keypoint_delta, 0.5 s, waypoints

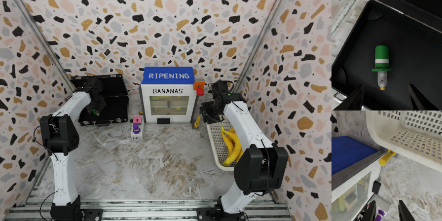R 195 606 465, -21 90 39, 25 44 -86, 34. L -417 710 608, -31 87 39, 81 3 58, 65. Camera 795, 1 77 64, 100 -1 0

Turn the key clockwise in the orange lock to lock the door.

R493471469493480520527484555 L500510498496506487504502492
